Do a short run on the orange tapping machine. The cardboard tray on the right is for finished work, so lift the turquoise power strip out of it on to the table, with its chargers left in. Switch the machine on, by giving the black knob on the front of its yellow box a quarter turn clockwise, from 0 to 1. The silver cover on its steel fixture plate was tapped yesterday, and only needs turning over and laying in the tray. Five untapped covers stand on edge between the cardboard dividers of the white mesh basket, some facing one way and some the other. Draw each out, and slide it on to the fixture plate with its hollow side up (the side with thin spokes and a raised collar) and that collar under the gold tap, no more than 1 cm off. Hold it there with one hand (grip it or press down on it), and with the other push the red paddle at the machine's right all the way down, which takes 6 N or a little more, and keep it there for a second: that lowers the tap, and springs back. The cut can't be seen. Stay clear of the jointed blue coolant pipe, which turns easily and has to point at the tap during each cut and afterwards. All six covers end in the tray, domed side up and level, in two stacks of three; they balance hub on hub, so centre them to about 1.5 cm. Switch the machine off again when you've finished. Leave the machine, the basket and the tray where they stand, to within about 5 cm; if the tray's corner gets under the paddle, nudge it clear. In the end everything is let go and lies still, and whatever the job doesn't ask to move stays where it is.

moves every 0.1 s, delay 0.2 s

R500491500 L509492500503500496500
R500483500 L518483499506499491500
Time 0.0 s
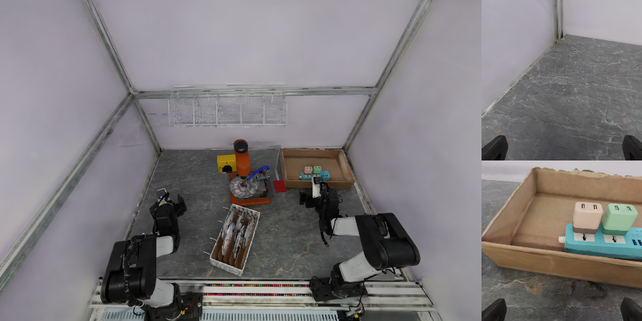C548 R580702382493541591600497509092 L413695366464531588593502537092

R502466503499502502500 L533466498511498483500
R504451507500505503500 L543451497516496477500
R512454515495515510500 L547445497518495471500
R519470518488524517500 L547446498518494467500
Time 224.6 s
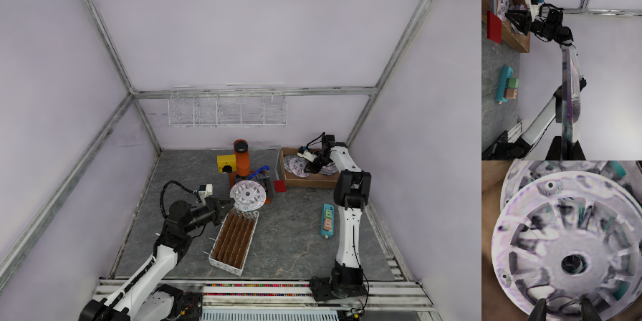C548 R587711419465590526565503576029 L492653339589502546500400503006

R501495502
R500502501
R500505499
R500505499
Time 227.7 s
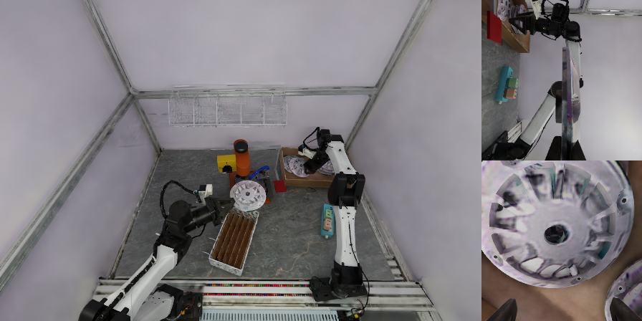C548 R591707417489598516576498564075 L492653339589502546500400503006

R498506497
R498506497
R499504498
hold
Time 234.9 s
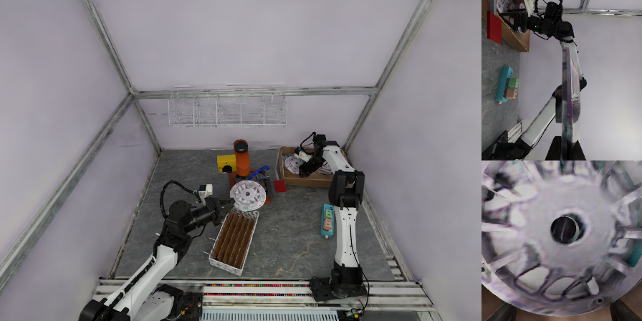C548 R584714418480596521577502563075 L492653339589502546500400503006

R508496504502501498500
R508496504502502498500
R508496503502502498500
R508497502
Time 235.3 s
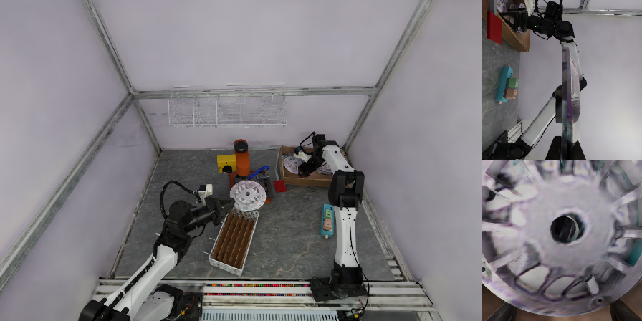C548 R584714418480596521577502564075 L492653339589502546500400503006

R507498502
R506498502
R505498502
R505498502
R504498502
R503498500
R502498499
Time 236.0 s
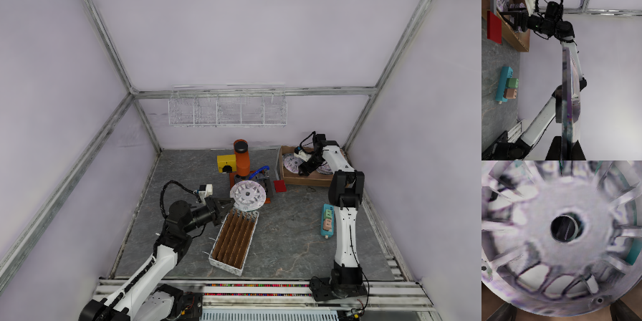C548 R584713419480595522577501564075 L492653339589502546500400503006

R501498499
R501498498
R500499498
R500499498
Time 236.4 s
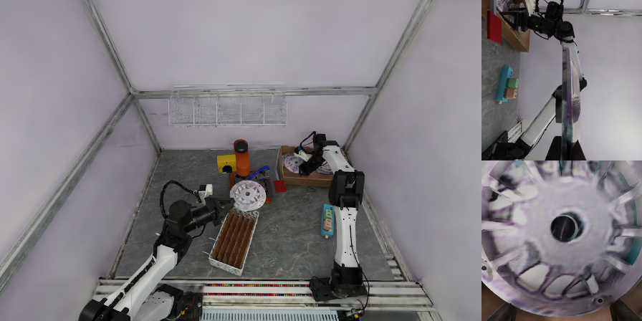C548 R585713419481596523577500564075 L492653339589502546500400503006

R500499498
hold
R500500498
R500500498
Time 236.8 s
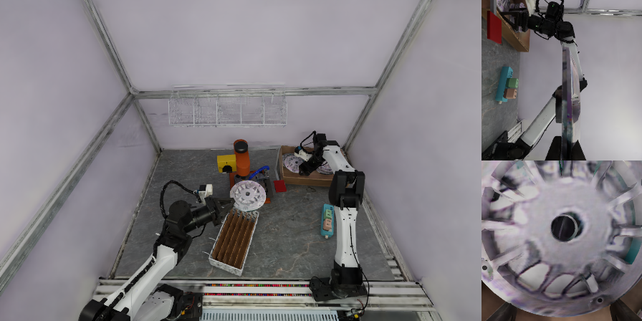C548 R585713419482596523577500564075 L492653339589502546500400503006

R500500498
R499498498
R499497499
R499495499
R498493500500500501500
R498492500
R498491500
R497489501
R497488501501499502500
R497489501
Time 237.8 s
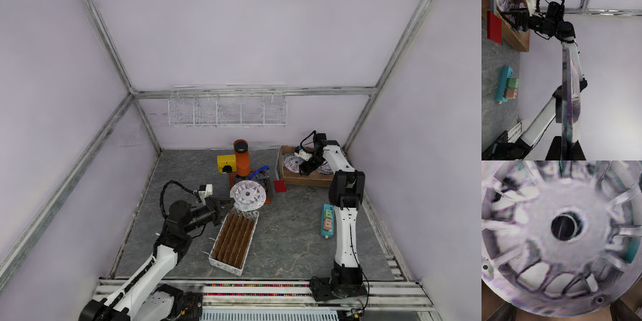C548 R585712419482595523578500563075 L492653339589502546500400503006

R496491500
R496494498
R495498495497499503500
R494503493496499503500
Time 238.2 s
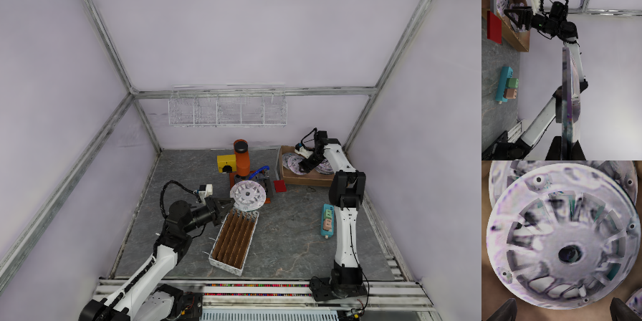C548 R585708422481594528578497563075 L492653339589502546500400503006

R493509491495499503500
R493510492495498503500
R493510492495498503500
R493511490494498503500
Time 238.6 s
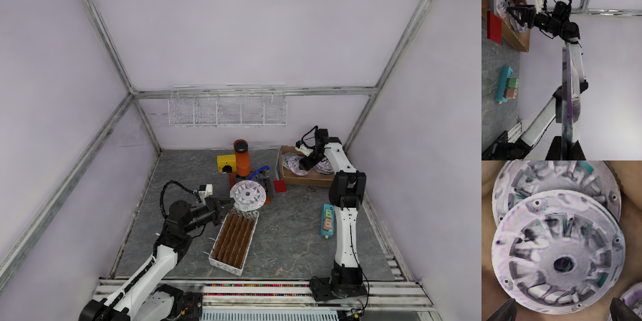C548 R584706424480593531578495562075 L492653339589502546500400503006

R494511490494498502500
R495511489494499502500
R496512489494499502500
R496512488493499502500
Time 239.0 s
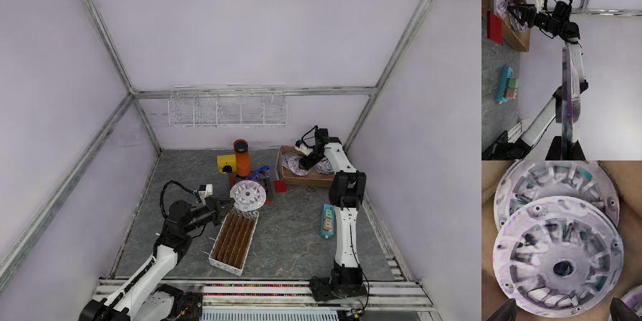C548 R584706425479592533578495562075 L492653339589502546500400503006

R496512487493498502500
R496511488493498501500
R497510490494499501500
R498509492495499500500
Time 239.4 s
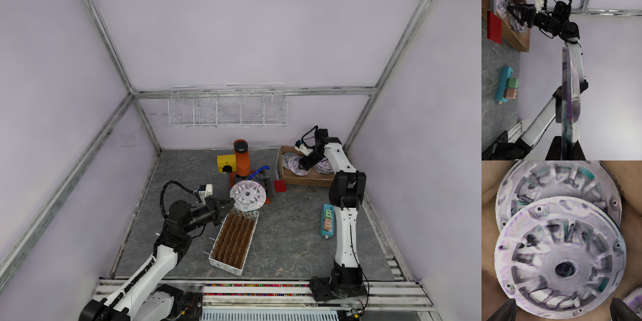C548 R583706424478592532578497562075 L492653339589502546500400503006

R500508496497499500500
R500507498
R500506500
R500506501
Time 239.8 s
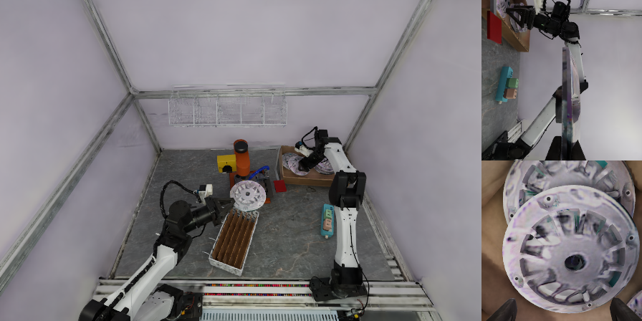C548 R583707422478593528578500563075 L492653339589502546500400503006

R500506501
R500506501
R500504501
hold
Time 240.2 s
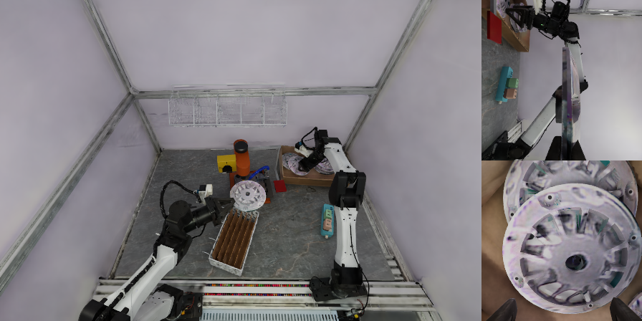C548 R583707422477594527578500563075 L492653339589502546500400503006

hold
R500498502
R500499502
R500499501
R500499501
hold
R504500499499499499493
R507500496498499498493
R510502494496498497489
